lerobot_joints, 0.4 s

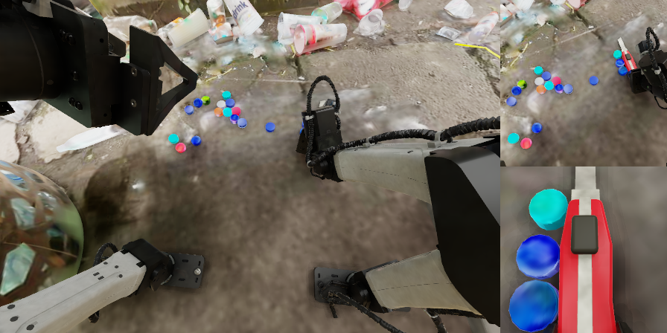R joints 21 101 41 8 20 27, 381 -145 19, 66 -12 -74, -20 -98 -3, 35. L joints -26 66 106 -80 0 0, 222 122 412, 68 -33 -66, -44 -90 0, 94. Camera 57 -2 557, 38 7 -92, 9 -100 -4
{"right_j1.pos": 21.2, "right_j2.pos": 101.2, "right_j3.pos": 40.6, "right_j4.pos": 8.4, "right_j5.pos": 20.3, "right_j6.pos": 26.7, "right_grip.pos": 37, "left_j1.pos": -26.1, "left_j2.pos": 66.1, "left_j3.pos": 105.5, "left_j4.pos": -80.4, "left_j5.pos": -0.1, "left_j6.pos": 0.0, "left_grip.pos": 100}

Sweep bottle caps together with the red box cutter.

{"right_j1.pos": 27.8, "right_j2.pos": 111.4, "right_j3.pos": 50.4, "right_j4.pos": 8.3, "right_j5.pos": 19.5, "right_j6.pos": 23.5, "right_grip.pos": 0, "left_j1.pos": -26.1, "left_j2.pos": 66.1, "left_j3.pos": 105.5, "left_j4.pos": -80.4, "left_j5.pos": -0.1, "left_j6.pos": 0.0, "left_grip.pos": 100}
